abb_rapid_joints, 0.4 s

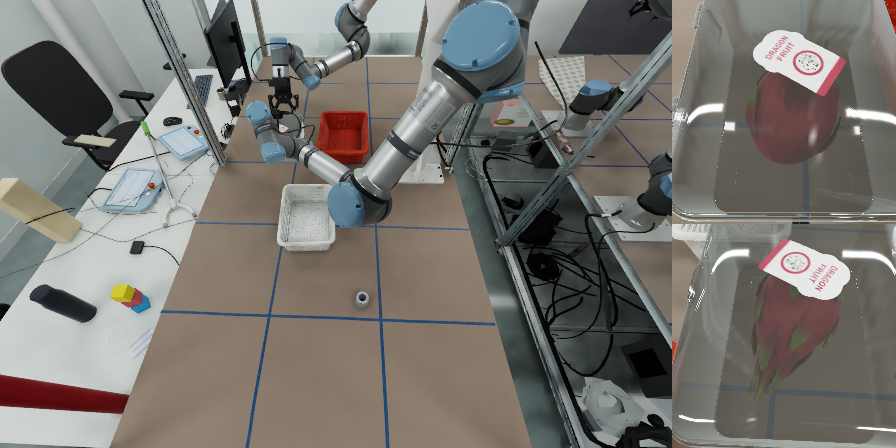R joints 53 -42 71 -57 138 -25, 637 -95 210, 0 44 -90, 100 1 1, 70. L joints -55 -132 -76 -125 -141 21, 629 158 214, 1 -45 -89, -100 -2 0, 1. Camera 337 1120 1022, 3 -58 -81, -100 -3 -2
T_ROB_R: MoveAbsJ [52.6,-42.3,70.7,-57.4,138.3,-25.0], vmax, fine, tool0;
T_ROB_R: g_MoveTo 69.8;
T_ROB_L: MoveAbsJ [-55.2,-132.3,-75.8,-125.3,-140.8,20.5], vmax, fine, tool0;
T_ROB_L: g_MoveTo 0.9;

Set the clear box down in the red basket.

T_ROB_R: MoveAbsJ [51.9,-46.4,76.9,-58.5,138.2,-24.1], vmax, fine, tool0;
T_ROB_R: g_MoveTo 69.6;
T_ROB_L: MoveAbsJ [-53.2,-131.1,-80.0,-123.8,-139.2,19.2], vmax, fine, tool0;
T_ROB_L: g_MoveTo 0.4;
